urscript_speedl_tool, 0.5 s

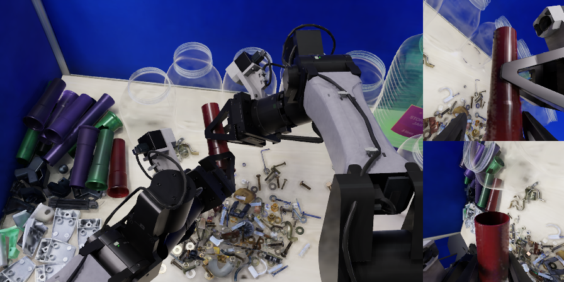R 11 629 412, -77 63 10, 63 73 28, 31. L 6 648 360, 45 36 82, 64 -77 -2, 63. Camera 811, 0 85 53, 100 0 0

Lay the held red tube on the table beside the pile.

speedl(in_tool([0.000, 0.002, 0.001, 0.00, 0.00, 0.00]), a=5) # right
rq_move(255) # right
speedl(in_tool([-0.003, -0.001, 0.004, 0.00, -0.01, 0.00]), a=5) # left
rq_move(255) # left
